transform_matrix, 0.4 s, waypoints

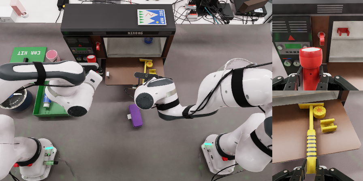R 339 -84 171, 55 -8 -83, -14 -99 0, 22. L 420 202 281, 88 1 -47, 1 -100 0, 35. Camera -57 0 1049, 39 -4 -92, -3 -100 3
right matrix: 0.821 -0.138 0.554 0.339 -0.114 -0.990 -0.078 -0.084 0.559 0.000 -0.829 0.171; gripper: 0.022
left matrix: 0.474 0.009 0.881 0.420 0.006 -1.000 0.007 0.202 0.881 0.002 -0.474 0.281; gripper: 0.035

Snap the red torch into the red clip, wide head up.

right matrix: 0.839 -0.081 0.538 0.352 -0.062 -0.997 -0.054 -0.078 0.541 0.011 -0.841 0.223; gripper: 0.003
left matrix: 0.473 0.008 0.881 0.420 0.006 -1.000 0.006 0.202 0.881 0.003 -0.474 0.281; gripper: 0.017
